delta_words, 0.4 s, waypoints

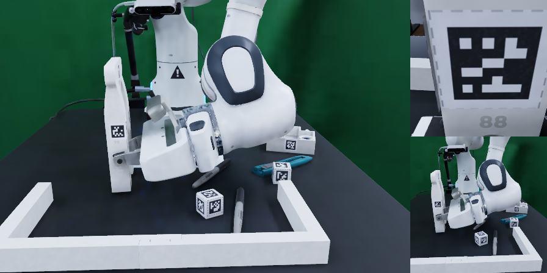R -130 214 586, -97 23 -12, -12 -1 99, 30. Camera 279, 0 30 95, 100 -1 0

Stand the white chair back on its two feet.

R left 4 up 6 near 6 tipnear 2 ccw 3 tipleft 2 close 7
